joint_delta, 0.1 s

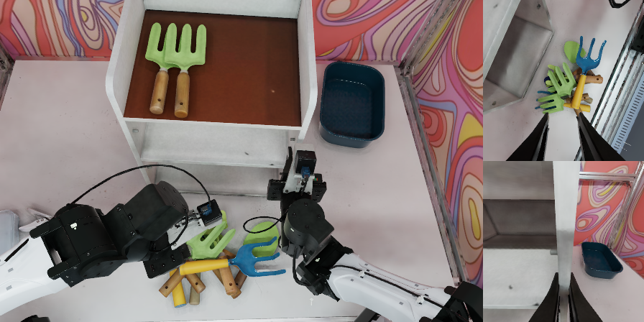R joints 41 74 23 47 44 2, 336 -170 212, 100 -6 -5, -6 -100 0, 12. L joints -57 74 68 -56 -2 13, 174 44 192, 27 -38 -89, -92 -36 -13, 41. Camera -18 -29 867, 46 -5 -89, -2 -100 5

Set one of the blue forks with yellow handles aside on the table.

R500500500500500500496 L505515491523569569501
